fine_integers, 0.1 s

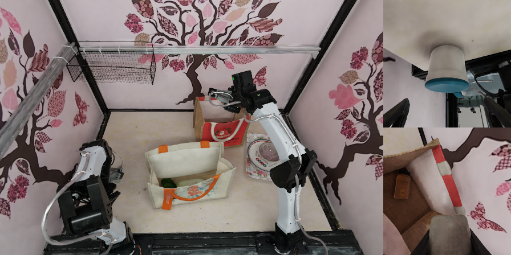R 523 -118 311, 74 17 -66, 67 -28 68, 43. L 143 417 120, -46 25 -85, -47 -88 -1, 95. Camera -124 68 896, 64 -3 -77, -2 -100 2
52303,-11785,31122,20014,16094,10510,4289,14325,41745,11997,-28085,6941,8012,9526

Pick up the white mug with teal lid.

53750,-10989,34221,19572,15441,12260,3174,14318,41745,11996,-28085,6941,8013,9609
